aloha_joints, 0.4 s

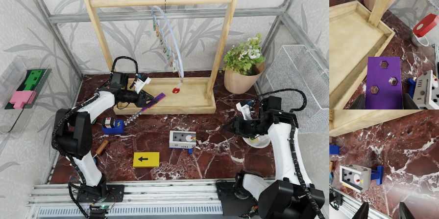R joints -16 60 53 -69 -39 -5, 213 -255 181, 35 55 -75, 1 -81 -59, 35. L joints -13 103 73 -21 54 13, 388 70 172, 16 -87 -46, -79 -39 48, 44. Camera -145 2 867, 56 1 -83, -2 -100 -3
[-0.227, 1.805, 1.283, -0.367, 0.948, 0.222, 0.48, -0.276, 1.054, 0.923, -1.205, -0.686, -0.088, 0.38]

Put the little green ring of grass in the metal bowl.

[-0.232, 1.540, 1.016, 0.099, 0.949, -0.284, 0.00, -0.093, 0.930, 0.890, -1.081, -0.923, 0.187, 0.38]
